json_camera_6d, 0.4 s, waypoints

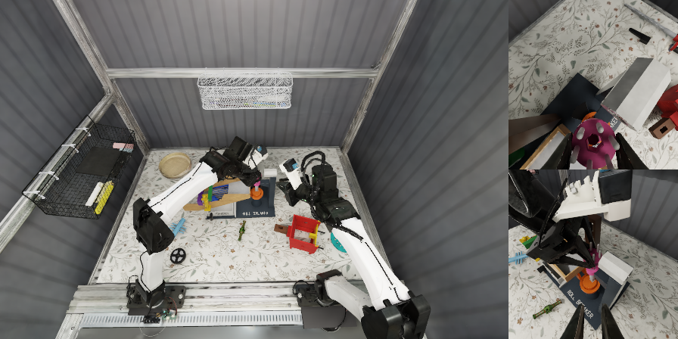R 93 48 739, -64 -23 73, 71 -55 44, 16. L 5 25 833, 49 19 85, 64 58 -50, 38. Camera 894, -1 -63 -78
{"right": {"position": [0.093, 0.048, 0.739], "rotation": [-0.303, -0.800, -0.517, 0.708, -0.552, 0.440], "gripper": 0.016}, "left": {"position": [0.005, 0.025, 0.833], "rotation": [0.591, -0.791, -0.160, 0.643, 0.581, -0.498], "gripper": 0.038}}

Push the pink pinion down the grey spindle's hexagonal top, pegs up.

{"right": {"position": [0.093, 0.048, 0.739], "rotation": [-0.303, -0.800, -0.517, 0.709, -0.552, 0.439], "gripper": 0.015}, "left": {"position": [0.005, 0.029, 0.840], "rotation": [0.590, -0.792, -0.158, 0.644, 0.580, -0.499], "gripper": 0.000}}
